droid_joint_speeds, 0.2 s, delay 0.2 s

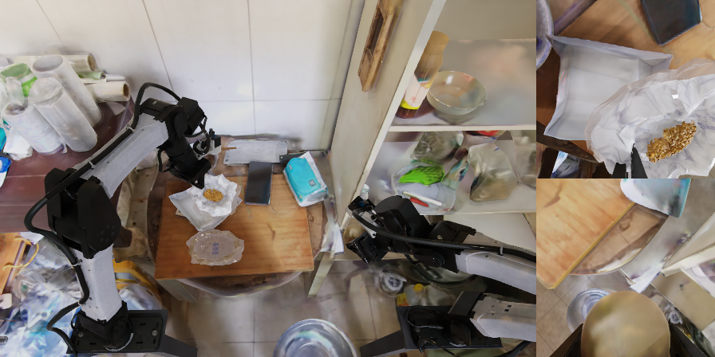R joints 44 67 34 -22 0 2, 209 -195 85, 41 40 -82, 68 -73 -2, 64. L joints -23 117 108 -82 12 11, 341 218 144, -9 -19 -98, -54 -82 20, 3. Camera -103 29 842, 55 1 -84, -1 -100 -2

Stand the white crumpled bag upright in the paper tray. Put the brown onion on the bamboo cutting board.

[0.28, 0.49, 0.36, 0.12, 0.01, -0.02, 0.41, 0.15, 0.11, 0.12, -0.03, -0.01, 0.04, 1.00]
